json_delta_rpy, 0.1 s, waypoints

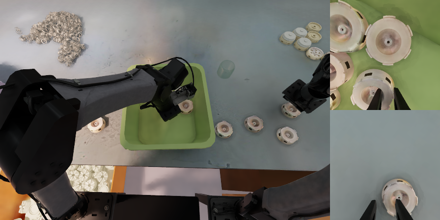R 368 -491 52, 31 -35 -88, -79 -62 -2, 29. L 317 -22 34, 12 -20 -97, -86 -51 0, 20. Camera 63 -16 578, 43 2 -90, 3 -100 -1

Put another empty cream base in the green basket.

{"right": {"position": {"x": 0.1, "y": -2.0, "z": -8.0}, "rotation": {"roll": 0.4, "pitch": 0.4, "yaw": -0.3}}, "left": {"position": {"x": 2.1, "y": -1.9, "z": -4.0}, "rotation": {"roll": 0.1, "pitch": 0.1, "yaw": -0.2}, "grip": 0.07}}
